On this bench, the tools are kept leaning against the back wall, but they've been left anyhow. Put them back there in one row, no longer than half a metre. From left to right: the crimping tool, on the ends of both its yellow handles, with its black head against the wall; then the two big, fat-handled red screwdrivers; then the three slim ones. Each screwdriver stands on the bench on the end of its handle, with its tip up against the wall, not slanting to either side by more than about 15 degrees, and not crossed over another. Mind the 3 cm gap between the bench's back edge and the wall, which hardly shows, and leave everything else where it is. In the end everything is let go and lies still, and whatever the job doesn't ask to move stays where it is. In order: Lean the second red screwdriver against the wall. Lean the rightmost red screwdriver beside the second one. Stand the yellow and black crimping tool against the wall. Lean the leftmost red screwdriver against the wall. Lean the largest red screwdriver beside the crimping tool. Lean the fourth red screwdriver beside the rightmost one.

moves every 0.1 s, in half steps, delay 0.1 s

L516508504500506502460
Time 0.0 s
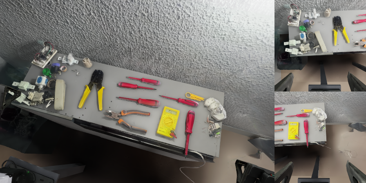C569 R570609243515587548595501468092 L403613297515590542595499469092

L531518509501512504460
L552532518501520506465
L563540521500524506483
L558540518498522507492
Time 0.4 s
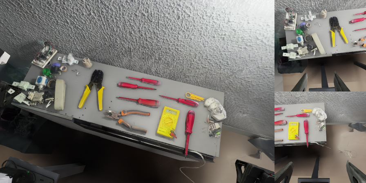C569 R570609243515587548595501468092 L409615299517589542592501461040

L558542518498524509500
L563542521500526510500
L569546522500528510500
L545536515500520508500
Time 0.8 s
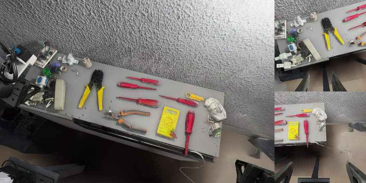C569 R570609243515587548595501468092 L420621303520590540586503449036

L545534514500520508500
L554534519502524508500
L569544522500530510500
L547538513499522511500
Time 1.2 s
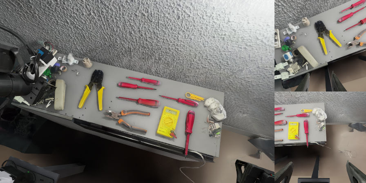C569 R570609243515587548595501468092 L429626306522590538579506439036

L547538513500524510500
L556536519504526507500
L569546522502532510500
L549540513498524509500
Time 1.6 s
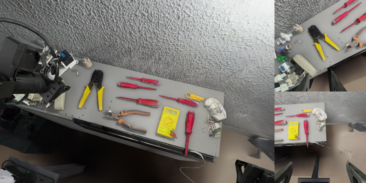C569 R570609243515587548595501468092 L439632309524590536570509429036

L549534515500524508500
L559528520506526507500
L577532526506532507500
L557518521505524505500
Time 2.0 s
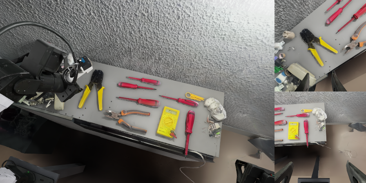C569 R570609243515587548595501468092 L447640311524592530560511421036

L556514525507526504500
L565514529509528504500
L580524531509534504500
L557520521505526505500
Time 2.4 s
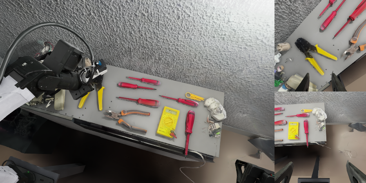C569 R570609243515587548595501468092 L456646314524593528549513414036

L557520521505526505500
L566518527507530502500
L579526528507534504500
L581538527505536505500
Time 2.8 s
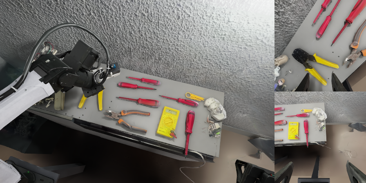C569 R570609243515587548595501468092 L465651317524594526536516408036

L583538527505538505500
L579534526505538503500
L578536524505540503500
L575540520503540503500
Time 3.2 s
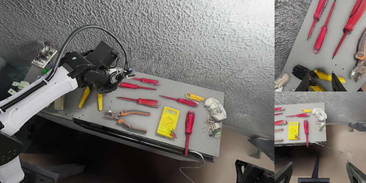C569 R570609243515587548595501468092 L476659322524594523520518404036

L572540517503538503500
L549526508502528501500
L542520504502526501500
L541514506502524500500
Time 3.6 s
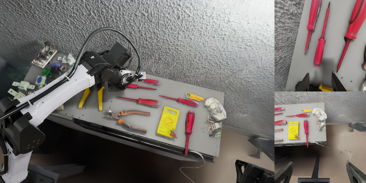C569 R570609243515587548595501468092 L484666325524595520504519402036

L543518508502524500500
L538524503500522500500
L533522500498520500500
L529512499500516498500
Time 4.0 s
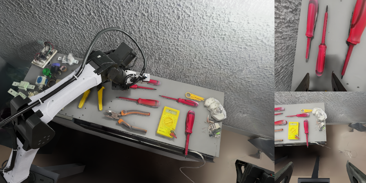C569 R570609243515587548595501468092 L488670327524595519495520402036

L527508499500514498500
L524510498500512498500
L525514500500512498500
L524518498500512498500
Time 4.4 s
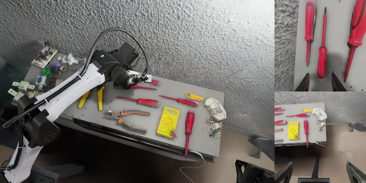C569 R570609243515587548595501468092 L490671328524595518490521403036

L522516497500510498500
L519510495499508496500
L519504495499506496500
L517502496499506496500
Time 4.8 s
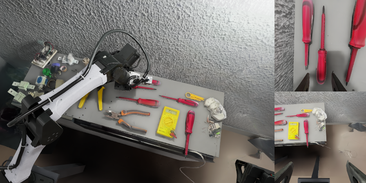C569 R570609243515587548595501468092 L491673328523596517488520403036

L518502498499506496500
L517502496499506496500
L517504496499504496500
L513504495
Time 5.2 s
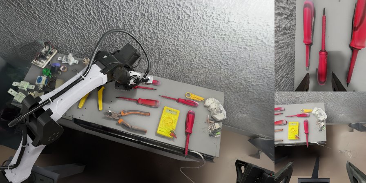C569 R570609243515587548595501468092 L492673328524596517487521403036

L509502496
L506498500
L502498501
hold
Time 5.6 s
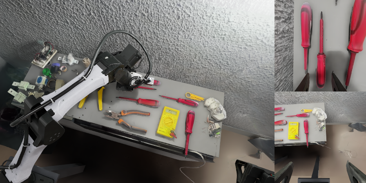C569 R570609243515587548595501468092 L493674327525595516486520403036

hold
hold
hold
L498518500
L498532500
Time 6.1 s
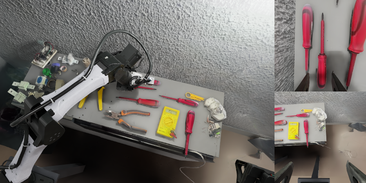C569 R570609243515587548595501468092 L494673328526595517486521403036

L493534498
L491534496
L496532499
L494536500
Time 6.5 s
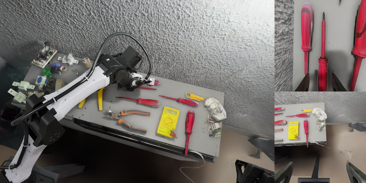C569 R570609243515587548595501468092 L494677328527595518486522403036

L493536498
L491536496495500505500
L491536496495500505500
L494536500
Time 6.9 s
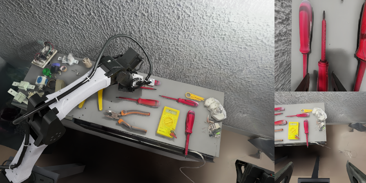C569 R570609243515587548595501468092 L495680329527595518486522404036

L494536500
L493534498
L491524498
L491518496
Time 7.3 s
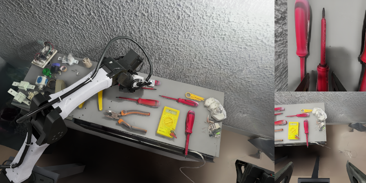C569 R570609243515587548595501468092 L495683329527595518486522403036

L491518496
L491518496
L491518496
L491514498
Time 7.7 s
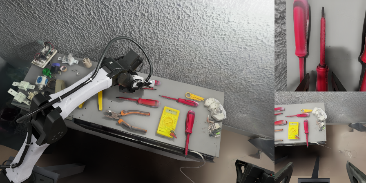C569 R570609243515587548595501468092 L495683329526595517486521403036

L494510500498500500464
L496506501498500500464
L498502499498500500479
L498502499498500500479
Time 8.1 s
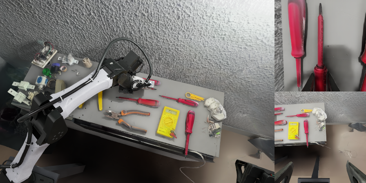C569 R570609243515587548595501468092 L494685329526595517485521403022

L500502498498500500479
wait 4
L500484500
L500466502
L507440504504496493490
L516416513509492485490
L528410512512484472490
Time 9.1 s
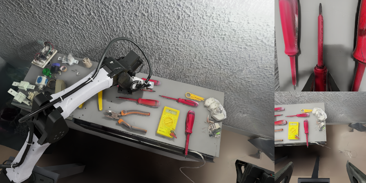C569 R570609243515587548595501468092 L493684326523597512484516402022

L540402513517476461490
L544398503515468455490
L545396497511466454490
L553400491509466452490
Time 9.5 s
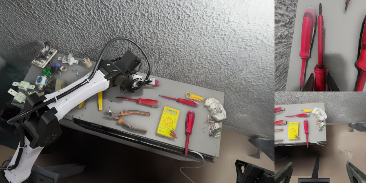C569 R570609243515587548595501468092 L498680329537591520497523403022

L558408485509466452490
L558412483507464453490
L556412484507464453490
L554408486506462451490
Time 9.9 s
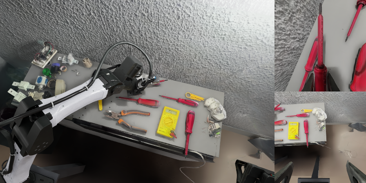C569 R570609243515587548595501468092 L508675327552580530516525405022

L551406491509462452490
L550406494507460453490
L549406496507458453490
L547408499508458451490
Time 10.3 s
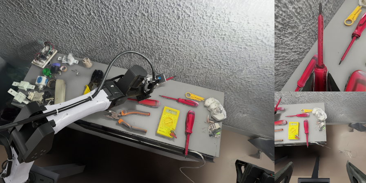C569 R570609243515587548595501468092 L518672324564566540535522409022

L546410501508458451490
L542418502507458453490
L541430506505458453490
L539450509503456454490
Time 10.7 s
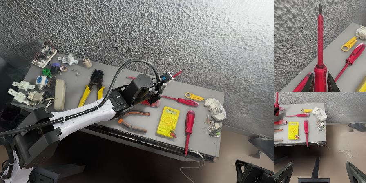C569 R570609243515587548595501468092 L528663323571547552552514416022

L536472512501456456490
L535480518503456456490
L537466526507458453490
L537460534508458451490
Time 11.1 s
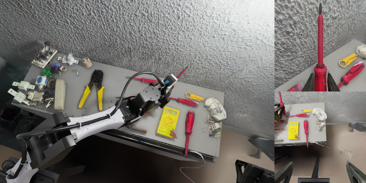C569 R570609243515587548595501468092 L535665322570533564566504425021

L534464537508458449490
L522478538506464459490
L509488535503472472490
L502480532503480479490
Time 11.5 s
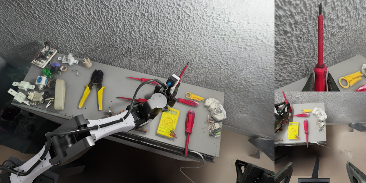C569 R570609243515587548595501468092 L542669326564519574576493436022

L503464530505484478490
L500470525504486483490
L499474521502488485490
L497480519503490489490
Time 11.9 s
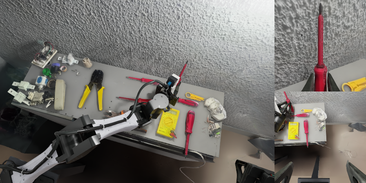C569 R570609243515587548595501468092 L543670329563515577578490438021

L497484521503490489490
L495490522502490491490
L493494522502490491490
L491494521500492494490
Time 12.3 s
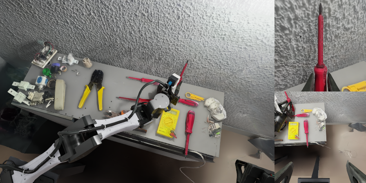C569 R570609243515587548595501468092 L545670329563513577578489438021

L488494519500492494490
L486494520499492496490
L486494520499490496490
L486494520501490496490
L486494520501490496490
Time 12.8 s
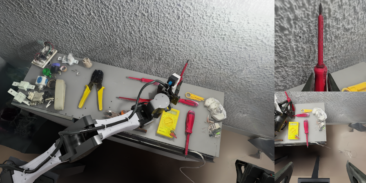C569 R570609243515587548595501468092 L545670330563512577578488439021

L487494516499492496490
L489494513499492496490
L492494510500494498490
L495494505
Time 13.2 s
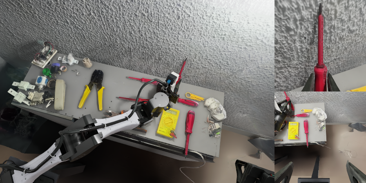C569 R570609243515587548595501468092 L544670332561512579579487441021

L498494500
L500494500
L500494500
L500494500
L500494500
L498494500
L500494500
L500496500
L500494500
L500494500
